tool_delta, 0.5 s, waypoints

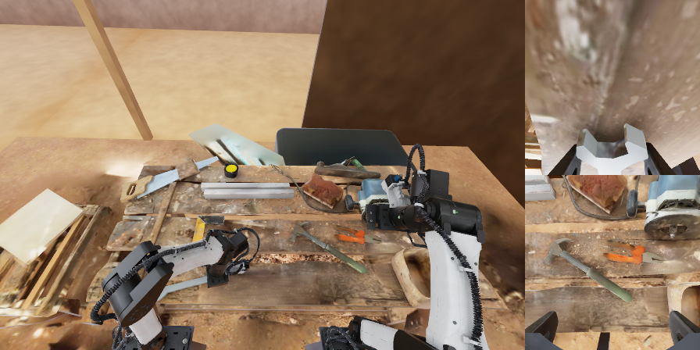R 362 556 315, 0 88 48, 100 1 -2, 94. L -154 855 229, -23 97 -7, 26 0 -97, 50. Camera 869, 2 76 65, 100 -3 0

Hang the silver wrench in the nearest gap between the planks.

L502497452501503500459
